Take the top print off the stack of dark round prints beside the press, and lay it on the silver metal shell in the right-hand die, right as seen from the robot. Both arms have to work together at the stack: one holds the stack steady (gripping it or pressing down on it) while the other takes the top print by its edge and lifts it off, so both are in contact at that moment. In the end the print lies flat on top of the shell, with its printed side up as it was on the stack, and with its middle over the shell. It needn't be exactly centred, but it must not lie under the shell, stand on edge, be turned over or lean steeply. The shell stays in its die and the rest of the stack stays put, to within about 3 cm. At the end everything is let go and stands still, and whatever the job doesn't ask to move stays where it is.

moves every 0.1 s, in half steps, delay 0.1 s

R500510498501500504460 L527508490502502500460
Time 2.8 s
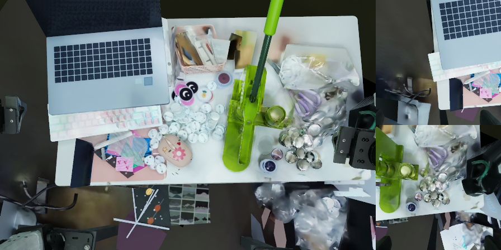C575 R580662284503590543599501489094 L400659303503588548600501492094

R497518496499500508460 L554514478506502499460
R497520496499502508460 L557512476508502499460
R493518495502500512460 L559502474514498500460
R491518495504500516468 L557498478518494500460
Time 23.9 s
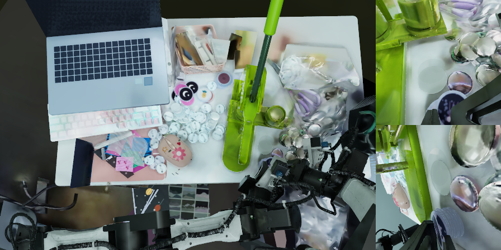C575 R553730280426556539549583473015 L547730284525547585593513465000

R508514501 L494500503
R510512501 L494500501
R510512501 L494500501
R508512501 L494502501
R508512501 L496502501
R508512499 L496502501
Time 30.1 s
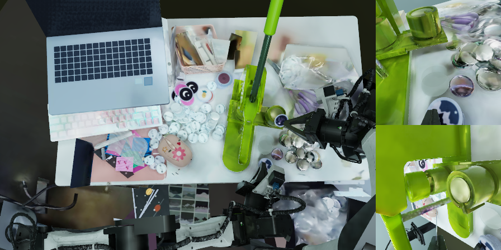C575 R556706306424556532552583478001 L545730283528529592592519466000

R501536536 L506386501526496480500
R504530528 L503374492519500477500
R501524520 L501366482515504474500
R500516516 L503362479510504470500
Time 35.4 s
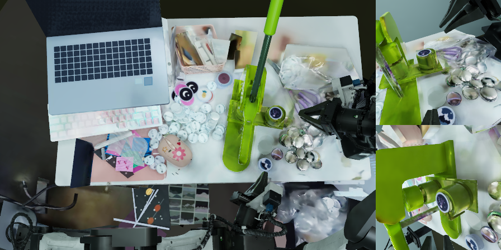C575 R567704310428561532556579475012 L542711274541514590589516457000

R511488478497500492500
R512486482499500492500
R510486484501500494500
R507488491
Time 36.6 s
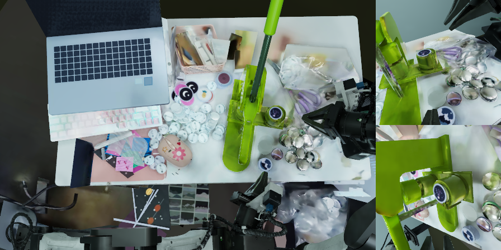C575 R568702307430565531559576474012 L542711274541514590589516457000

hold
hold
hold
hold
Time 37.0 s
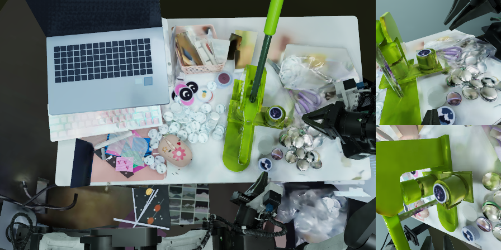C575 R568702307430565531559576474012 L542711274541514590589516457000

hold
hold
hold
hold
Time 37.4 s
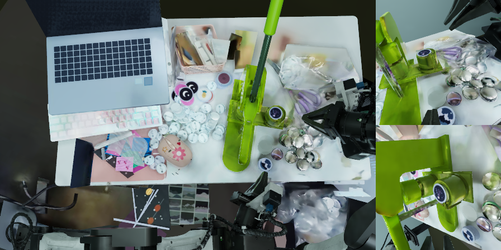C575 R568702307430565531559576474012 L542711274541514590589516457000

done
